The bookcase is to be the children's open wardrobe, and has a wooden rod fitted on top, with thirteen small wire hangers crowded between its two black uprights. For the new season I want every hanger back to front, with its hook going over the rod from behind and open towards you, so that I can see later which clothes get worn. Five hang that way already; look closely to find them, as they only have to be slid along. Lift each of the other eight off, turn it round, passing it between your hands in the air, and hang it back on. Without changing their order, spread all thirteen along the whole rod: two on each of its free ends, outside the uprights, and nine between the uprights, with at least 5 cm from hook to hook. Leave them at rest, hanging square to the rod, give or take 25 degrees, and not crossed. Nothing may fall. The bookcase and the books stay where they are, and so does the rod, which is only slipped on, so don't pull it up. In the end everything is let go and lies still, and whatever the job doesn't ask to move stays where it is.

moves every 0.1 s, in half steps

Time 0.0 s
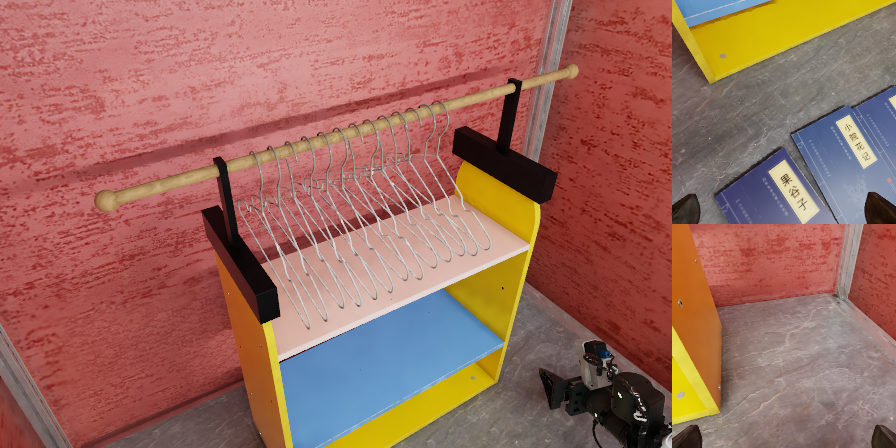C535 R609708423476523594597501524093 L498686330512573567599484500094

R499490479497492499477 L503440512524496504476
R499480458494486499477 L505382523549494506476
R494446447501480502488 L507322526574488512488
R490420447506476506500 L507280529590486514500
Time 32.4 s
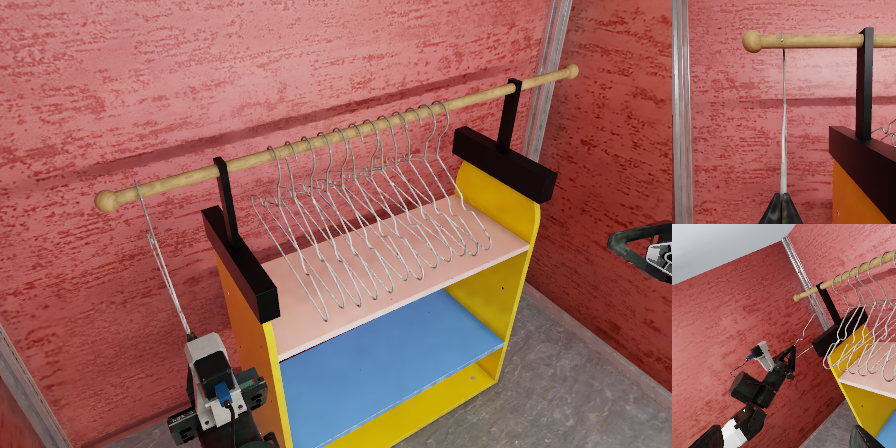C535 R572578357402483513504547588070 L454603353455461580587498548007

L500498500501500502529
L500498500501502502519
hold
hold
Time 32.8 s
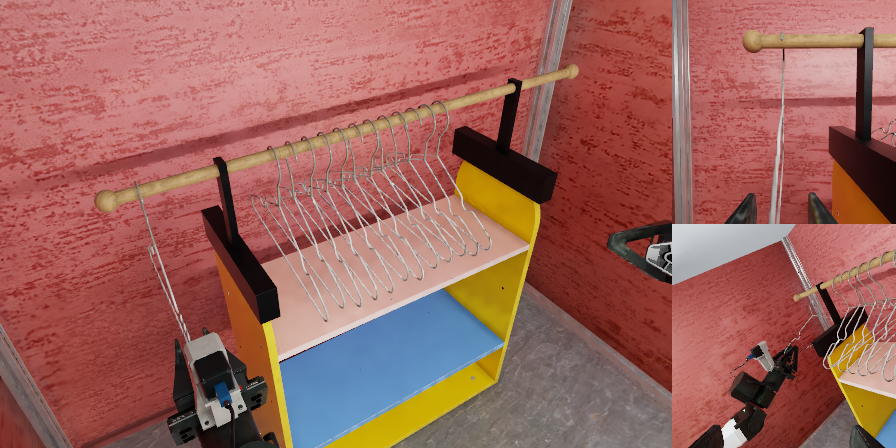C535 R572578357402483513504547588070 L454603353455461580587498548030

hold
L517514468499500498500
L535532437496500498500
L557538418497498499500
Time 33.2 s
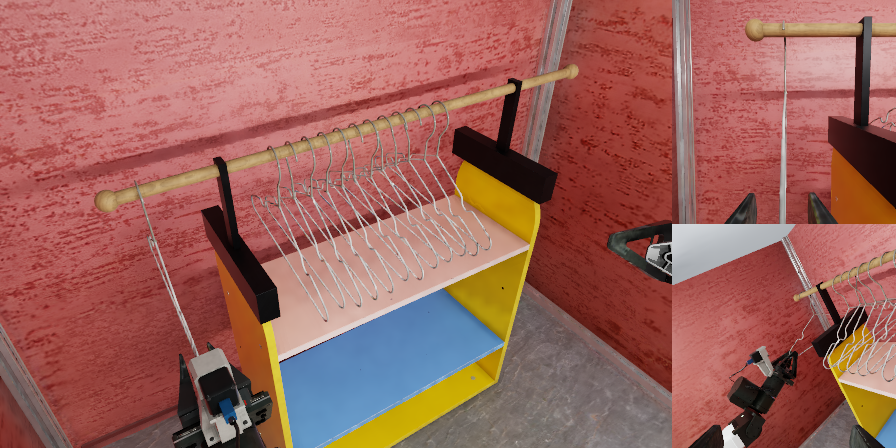C535 R572578357402483513504547588070 L457607348454463581587497549030

L569524415502496503500
L581512460509492503500
L588518503510490505500
L599528543509490503491
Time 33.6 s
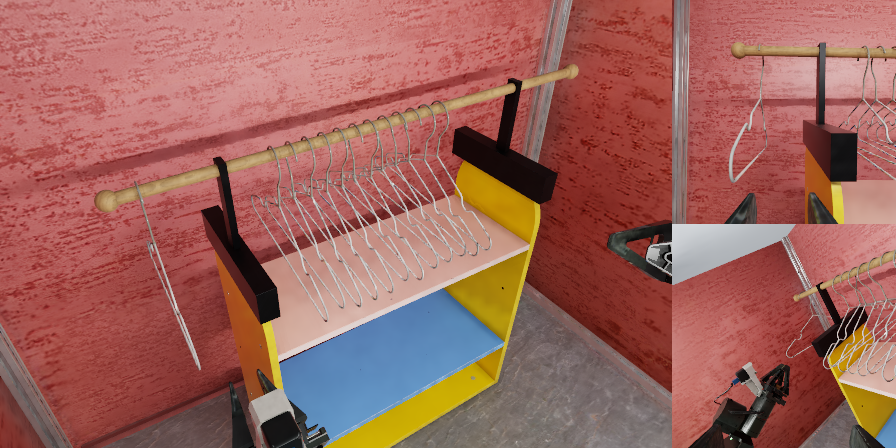C535 R572578357402483513504547588070 L473609343457457579589496546028

L598534553508488502491
L601526556510490501495
L600516555512492500500
L564504544507494500500
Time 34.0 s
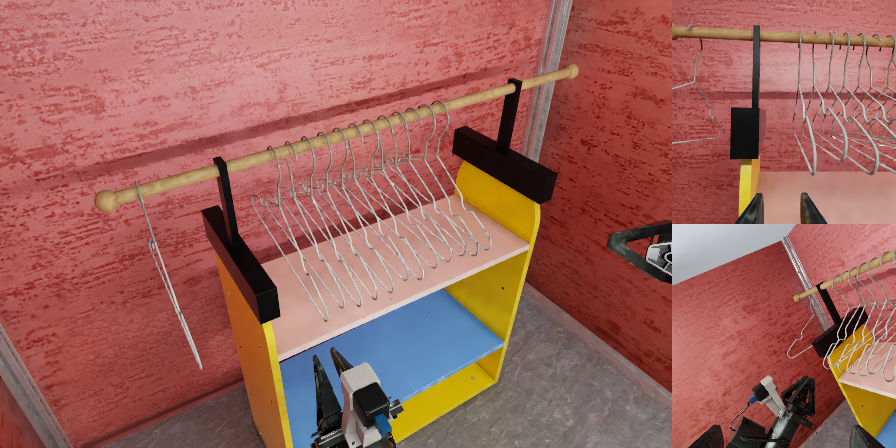C535 R572578357402483513504547588070 L494615356461456580591495542022

L534498535503496501500
L505482511504496502500
L500470496508496502500
L501470490507498503500
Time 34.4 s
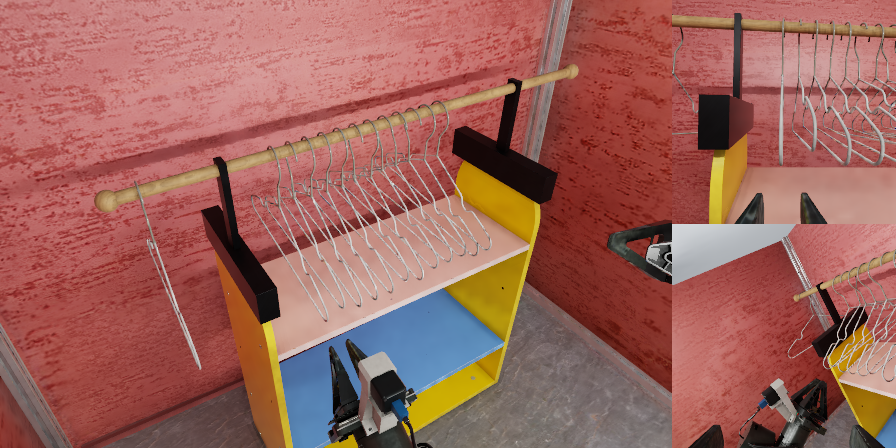C535 R572578357402483513504547588070 L496617360460455580590495542022

L503478493
L502482496
L502482496
L502486496
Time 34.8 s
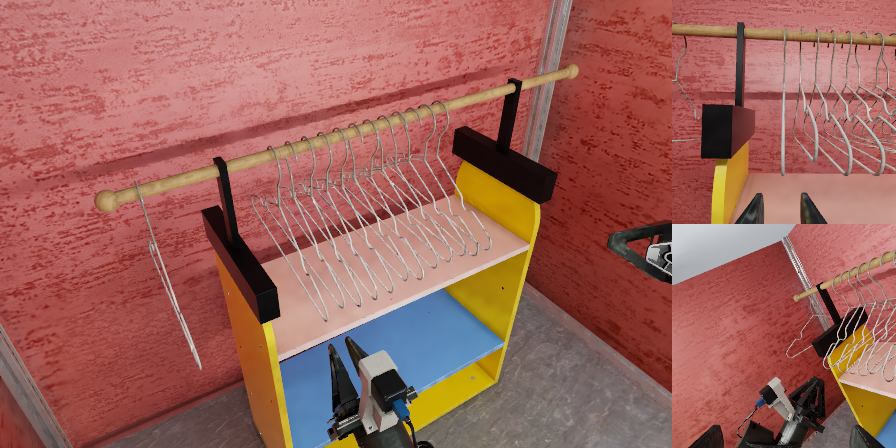C535 R572578357402483513504547588070 L496614359460454579590495543022

L501492497
hold
hold
hold
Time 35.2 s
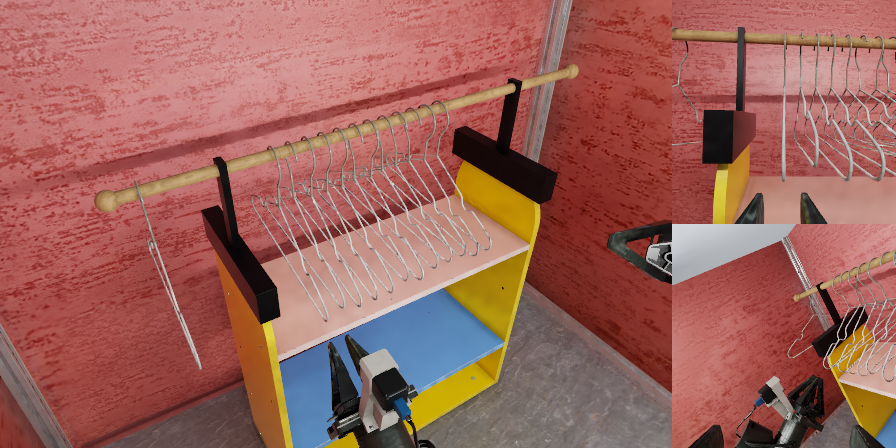C535 R572578357402483513504547588070 L496614359460453579590495543022

hold
hold
hold
hold
